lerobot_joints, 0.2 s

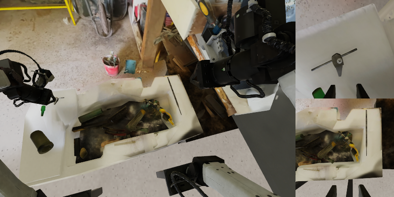R joints -9 67 75 -72 -9 -6, 257 -245 250, 46 8 -89, 1 -100 -9, 27. L joints 14 130 82 -30 14 35, 442 302 -46, 25 -18 -95, -39 -92 8, 26. Camera 53 -6 572, 45 -20 -87, -23 -97 11
{"right_j1.pos": -9.5, "right_j2.pos": 67.0, "right_j3.pos": 74.7, "right_j4.pos": -71.6, "right_j5.pos": -9.1, "right_j6.pos": -6.1, "right_grip.pos": 29, "left_j1.pos": 14.4, "left_j2.pos": 130.3, "left_j3.pos": 82.0, "left_j4.pos": -30.0, "left_j5.pos": 14.1, "left_j6.pos": 35.5, "left_grip.pos": 27}

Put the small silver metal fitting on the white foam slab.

{"right_j1.pos": -9.5, "right_j2.pos": 67.0, "right_j3.pos": 74.7, "right_j4.pos": -71.6, "right_j5.pos": -9.1, "right_j6.pos": -6.1, "right_grip.pos": 29, "left_j1.pos": 14.3, "left_j2.pos": 119.1, "left_j3.pos": 78.0, "left_j4.pos": -30.0, "left_j5.pos": 13.7, "left_j6.pos": 35.5, "left_grip.pos": 28}
